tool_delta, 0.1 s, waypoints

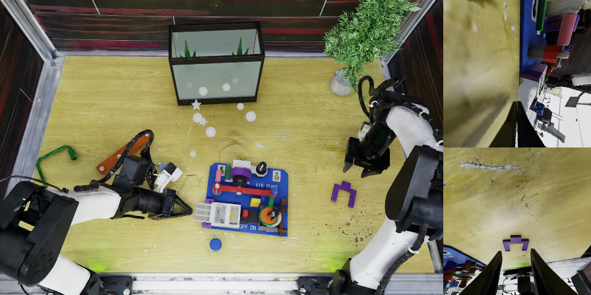R 374 800 298, -6 97 -23, 94 -2 -33, 45. L -82 834 194, 84 53 -9, 53 -85 -6, 0. Camera 857, 1 91 42, 100 -1 0

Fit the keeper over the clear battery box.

R496498500501498500501 L500500499500501499500
